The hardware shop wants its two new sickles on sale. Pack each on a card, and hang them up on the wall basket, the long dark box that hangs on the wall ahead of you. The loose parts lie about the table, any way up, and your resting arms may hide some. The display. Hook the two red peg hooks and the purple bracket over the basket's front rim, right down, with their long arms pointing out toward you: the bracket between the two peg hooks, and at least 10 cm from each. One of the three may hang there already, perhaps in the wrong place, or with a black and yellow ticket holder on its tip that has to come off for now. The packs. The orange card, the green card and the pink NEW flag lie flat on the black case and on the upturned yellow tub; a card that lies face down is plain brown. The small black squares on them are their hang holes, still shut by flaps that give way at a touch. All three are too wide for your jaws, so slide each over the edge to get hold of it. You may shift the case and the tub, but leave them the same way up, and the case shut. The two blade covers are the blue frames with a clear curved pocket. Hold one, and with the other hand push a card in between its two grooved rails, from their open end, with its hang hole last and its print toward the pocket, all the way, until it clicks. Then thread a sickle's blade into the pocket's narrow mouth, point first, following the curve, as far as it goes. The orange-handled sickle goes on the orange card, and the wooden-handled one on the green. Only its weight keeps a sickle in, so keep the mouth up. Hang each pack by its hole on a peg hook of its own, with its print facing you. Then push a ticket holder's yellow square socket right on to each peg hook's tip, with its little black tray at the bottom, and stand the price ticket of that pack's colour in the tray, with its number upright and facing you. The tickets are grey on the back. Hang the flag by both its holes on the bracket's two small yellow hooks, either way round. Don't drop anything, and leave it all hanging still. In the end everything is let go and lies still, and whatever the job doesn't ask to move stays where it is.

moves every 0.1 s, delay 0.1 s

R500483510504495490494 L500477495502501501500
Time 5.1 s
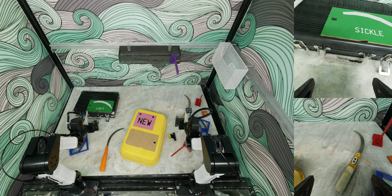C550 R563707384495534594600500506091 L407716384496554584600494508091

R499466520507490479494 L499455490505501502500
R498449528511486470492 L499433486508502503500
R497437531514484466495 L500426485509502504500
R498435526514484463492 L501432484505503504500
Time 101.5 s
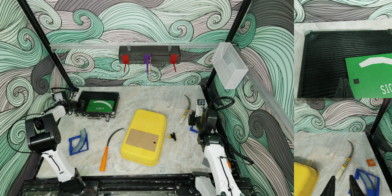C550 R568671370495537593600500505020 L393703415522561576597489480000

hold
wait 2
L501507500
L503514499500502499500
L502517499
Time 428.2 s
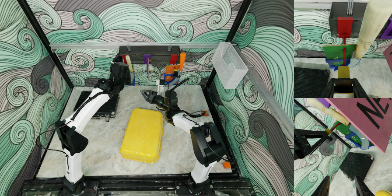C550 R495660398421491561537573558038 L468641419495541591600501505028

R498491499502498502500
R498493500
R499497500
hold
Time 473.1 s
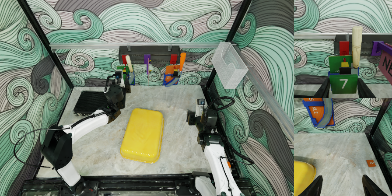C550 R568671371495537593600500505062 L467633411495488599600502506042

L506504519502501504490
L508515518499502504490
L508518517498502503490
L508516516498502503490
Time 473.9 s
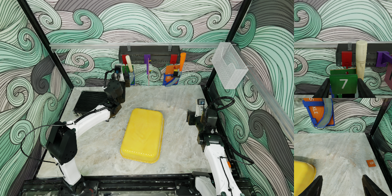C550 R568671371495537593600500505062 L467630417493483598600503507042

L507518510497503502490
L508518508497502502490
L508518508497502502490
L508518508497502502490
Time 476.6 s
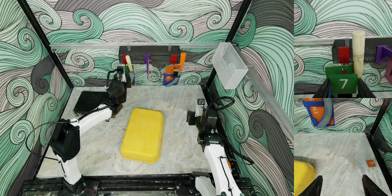C550 R568671371495537593600500505062 L469635420496486599600505505042

L500498501
L500497500
L500497500
L500497500
L500497500
L500497500
L501500499
L503503498
L502507498
L502510498500501499490
L502510498
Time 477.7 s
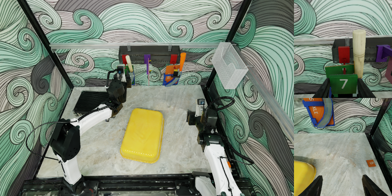C550 R568671371495537593600500505062 L469635420496486599600505505042

L502513499499501500490
L502516499497501500490
L502516499
L502519499496501500490
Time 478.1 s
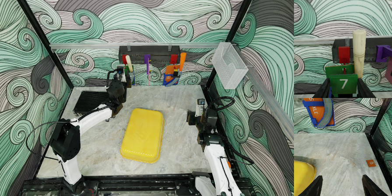C550 R568671371495537593600500505062 L469635420496486599600505505042

L503522499495501500490
L502522499495500501490
L502521499495500501490
L502521499495500502490
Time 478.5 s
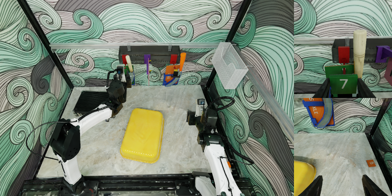C550 R568671371495537593600500505062 L469635420496486599600503505042

L502521499495500502490
L502521499495500502490
L502521499495500502490
L502517499496500502490
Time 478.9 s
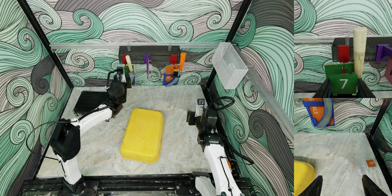C550 R568671371495537593600500505062 L469639420496489599600504505042

L501509499
hold
hold
hold
hold
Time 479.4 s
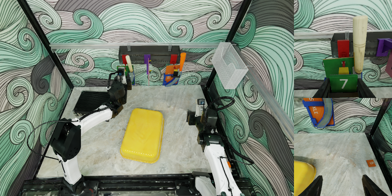C550 R568671371495537593600500505062 L469640421496490599600505504042

hold
R507510506494508506500 L500500500
R514520513489516511500 L500499501
R521528517485525515500 L500499501500500500522
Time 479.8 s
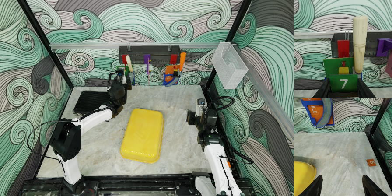C550 R569672372497539592600503502062 L469640421496490599600504504042

R524530516485530517500 L500499500500500500522
R526530512486533516500 L501499500500500500521
R528529511487536515500 L501497500
R528532510488538511500 L500494489
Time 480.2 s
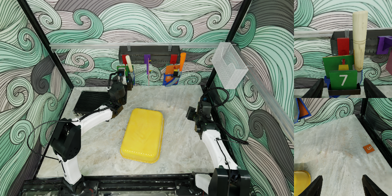C550 R575683377513556582596515475062 L469642421496491600600506504063

R528534509489540508500 L500493478
R530534510491541505500 L500491468
R532533511491542503500 L501476460505501497500
R535529516492543501500 L498464469508500495500
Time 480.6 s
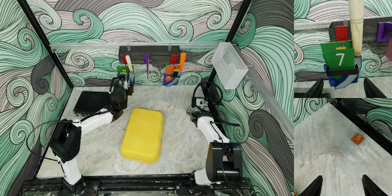C550 R581694383534568565579517441062 L470650416497497600599510504063

R537528519492543500500 L495462481508499495500
R537530522492543497500 L494469491507499495500
R538533522492543494500 L496477494506499497500
R539543518491542490500 L497477494505500497500
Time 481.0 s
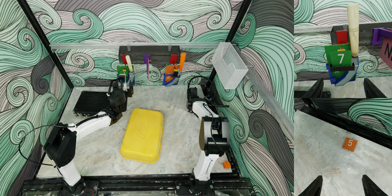C550 R589705397556572540546513412062 L470646411496495600600508504063

R541550511491542487500 L497477494505500497500
R532536496492531488500 L497478494505500497500
R521518483493519491500 L498481495505500497500
R512499477494510493500 L500487497503500498500
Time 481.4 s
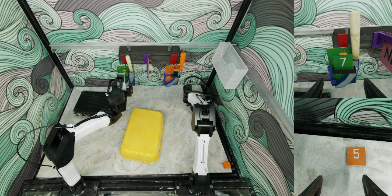C550 R596719406569570519519508402062 L469642410496492600600506505063

R509491484496506494500 L501495499
R508491488496504495500 L502500500
R507492489496503495500
R506493492497502496500
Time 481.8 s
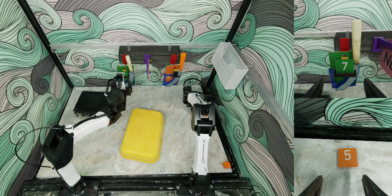C550 R597719402573568513513504401062 L468640410495490599600504505063

R504496494498501497500
R503497497
R501498499
hold
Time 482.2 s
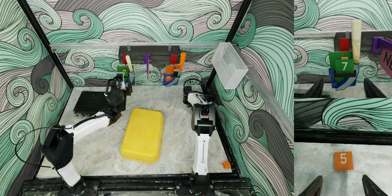C550 R599718401575566510512502401062 L468640410495490599600504505063

hold
hold
hold
hold
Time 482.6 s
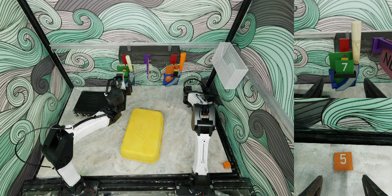C550 R599718401575566510512502401062 L468640410495490599600504505063

hold
R504507499500498502500
R507514499500497502500
R508515500500497503500
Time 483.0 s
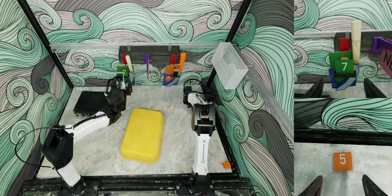C550 R600719400575566510512501401062 L468640410495490599600504505063

R509514504501497503500
R507512507502497503500
R505513507502498503500
R504513506501498503500
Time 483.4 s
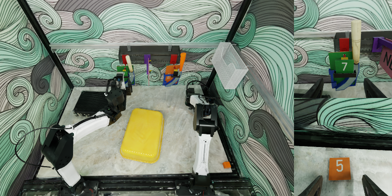C550 R603721399575566511513501401062 L468640410495490599600505505063

R503514505501498503500
R503517504500498503500
R503519503499498503500
R503519503499498503500
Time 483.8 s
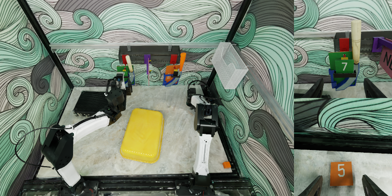C550 R605722400575565512513503401062 L468640410495490599600505505063

R501519502498498503500
R499519502498498503500
R497519501498498503500
R497519501498499503500
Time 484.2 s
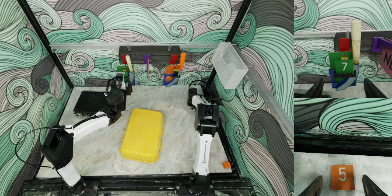C550 R606722401575565513514504401062 L468640410495490599600505505063

R497519500497499504500
R497519500497499504500
R497518500497499503500
R498514500
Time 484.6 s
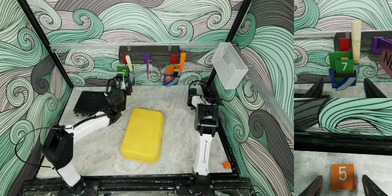C550 R606725401574567512514502401062 L468640410495490599600505505063

R499506501
R500503502
R499503502
R499503501
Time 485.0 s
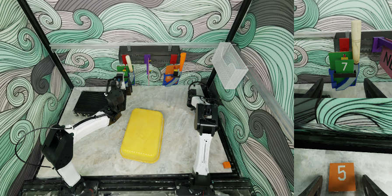C550 R606726401573567512514502401062 L468640410495490599600505505063

R500503500
R500503499
R499503499
R499503499
R500503499
R500503499
R499503499
R499503499
R499502499500500500460
R500502499500500501460
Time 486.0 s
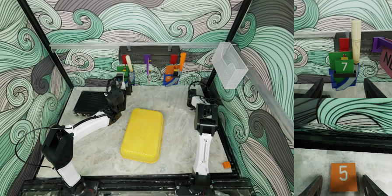C550 R606726402573567513514503401053 L468640410495490599600505505063

R500502497498500500460
R499502496498500500460
R500502496498500500460
R500502496498500500460
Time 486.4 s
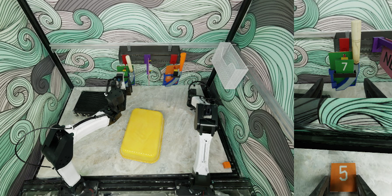C550 R606726402573567514514504401041 L469640410495490599600505505063

R490495494
R480488492
R473482490
R468475488498499501490
R473475489
R483476491
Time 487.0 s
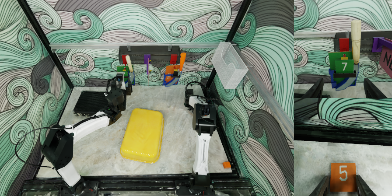C550 R599726400572568512516501401041 L469640410495490599600505505063

R493476493
R497476495503502499490
R498476496503502499490
R499477498503501498490
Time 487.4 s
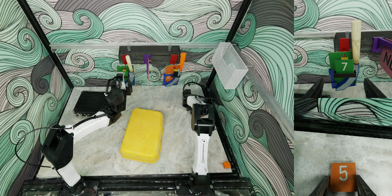C550 R597725398572569510516499401041 L469640410495490599600505505063

R501480501504501498490
R501487502503501498490
R501495502
hold
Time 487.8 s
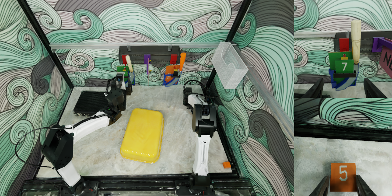C550 R597720398572569512515502401042 L469640410495490599600505505063

R501500502
R501500502
R501501502
R501501502
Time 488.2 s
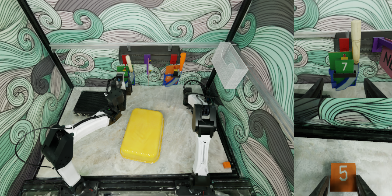C550 R597719398572568512514502401042 L469640410495490599600505505063

R501502502
R500502502
R500502502
R500503502
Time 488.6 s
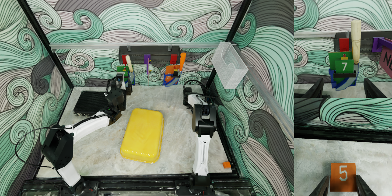C550 R597719398573567512514502401042 L469640410495490599600505505063

R500504501
R500505500
R500505499
R500504499
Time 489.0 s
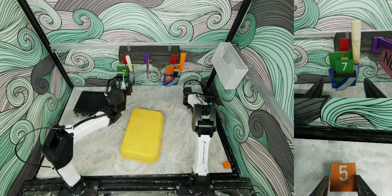C550 R597719399573567512514502401042 L469640410495490599600505505063

R500502500
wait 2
R478486494500497501490 L479510489496500500500
R456472488500495501490 L458520478491500499500
R439458478500493501490 L440530466486500499500
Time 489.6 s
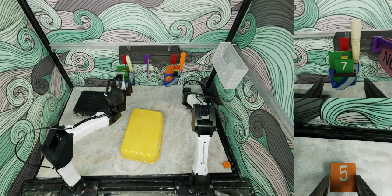C550 R593719398573568513517501401042 L467644407497494600600507503063

R433444471501493502490 L429526462486499497500
R446469470503493500490 L430525461486499495500
R459503471502493498490 L436533461484501496500
R478534476499496497490 L439542461481502497500
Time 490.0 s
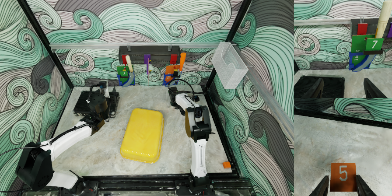C550 R571710391570567523530502405042 L443649396494506600600505506063

R492544489501498498490 L440546460480502498500
R500534501504500499490 L442547459480503498500
R503530503504501500490 L443548458479503497500
R502517503503501500490 L445549458479504497500
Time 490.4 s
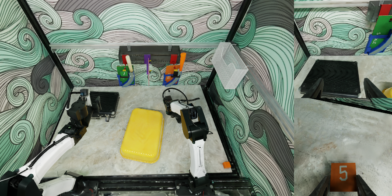C550 R568723388571566524532501405042 L421658385492521597600504507063

R502508501 L447549457479505497500
R503502499 L470541468483506498500
R503501497 L494530479488507499500
R504501495 L511521489493508499500
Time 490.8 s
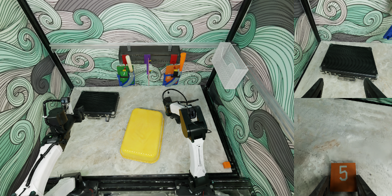C550 R568725390570566526532503405042 L405667376492535593600502508063

R503501495 L508515492495505499500
R503500496 L504512493497502500500
R502499499 L502510494
R502499499 L500508495
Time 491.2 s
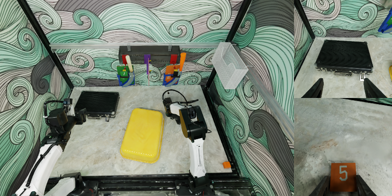C550 R568726389571566525532502405042 L407670374496539592600501503063

R502499499 L500503497
hold
hold
hold
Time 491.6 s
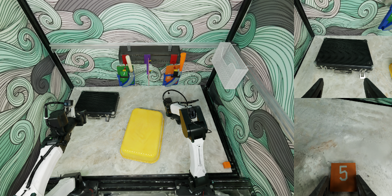C550 R569726389571566525531502405042 L407670373496539592600502503063

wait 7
R500499500500500500522
R499499500500500500522
R500499500500500500520
hold
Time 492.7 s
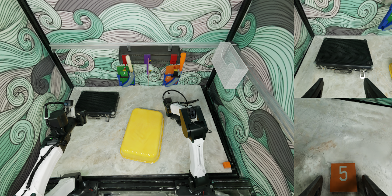C550 R569726389571566525531502405062 L407671373497539592600502503063

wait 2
R490488496499500503500
R481476492498500504500
R484468487494501513500
R488464485492501522500
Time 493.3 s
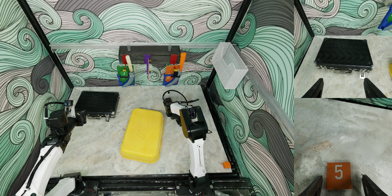C550 R568722386570568522530499405062 L407671373497539592600502503063

R493464479489501530500
R496467473486500534500
R492470473486498537500
R485472474488496539500
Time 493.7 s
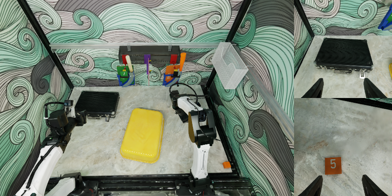C550 R570709381549586513526500403062 L407671373497539592600502503063

R487489494490495538500
R492503512493495536500
R500525532496495530500
R505545539496495525500
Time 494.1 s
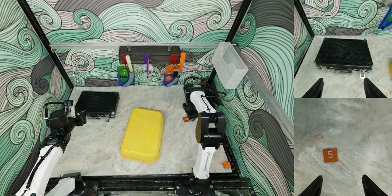C550 R573704383520598509524504403062 L407671373497539592600502503063

R499541528496494518500
R492525518499494512500
R488506511502495507500
R489500511503496505500
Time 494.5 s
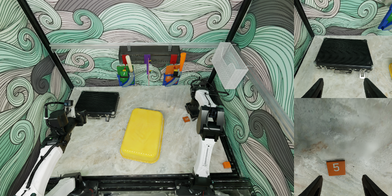C550 R576715387508600503525501403062 L407671373497539592600502503063

R491500511503497504500
R491500511503497504500
R492502508502497503500
R494504504
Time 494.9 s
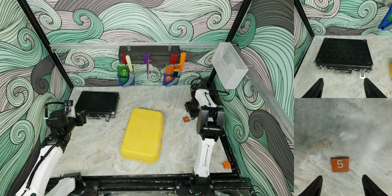C550 R574713389505600506527504404062 L407671373497539592600502503063

R497506502
R500505501
R501503500
hold
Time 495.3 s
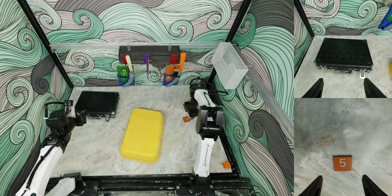C550 R573715389504600505529504404062 L407671373497539592600502503063

hold
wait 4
R498508500
R496516500499499500500
R495518498
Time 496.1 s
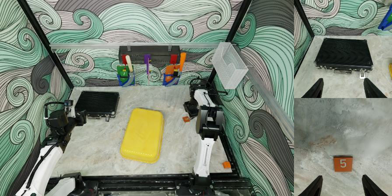C550 R573715390504600507529505404062 L407671373497539592600502503063

R495522496
R496523495
R498522495
R498520495
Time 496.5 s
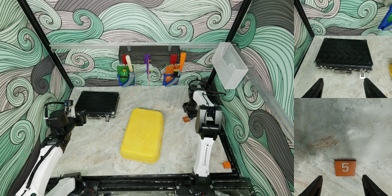C550 R573720391504600507529505405062 L407671373497539592600502503063

R498519495
R499518496
R498518495
R498518495
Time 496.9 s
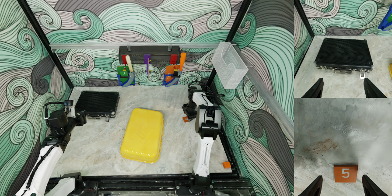C550 R573723391504600507529506405062 L407671373497539592600502503063

R498515494
R498511494
R498509493
R498509493
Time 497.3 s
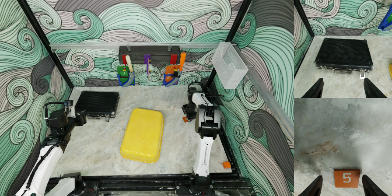C550 R573725391504600507529506405062 L407671373497539592600502503063

R498508493
R498508493
R498507493
R498505495
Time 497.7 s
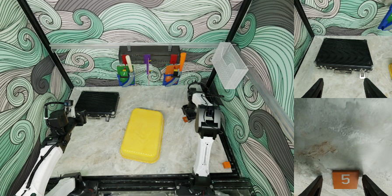C550 R572726390504600506529504404062 L407671373497539592600502503063

R499503498
R499503498
R499503498499500500460
R499503498499500500460
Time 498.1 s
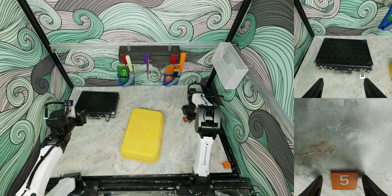C550 R572726390504600506529505405043 L407671373497539592600502503063

R500503497499500500460
R500503497499500500460
R500503497499500500460
R500502497499500500460
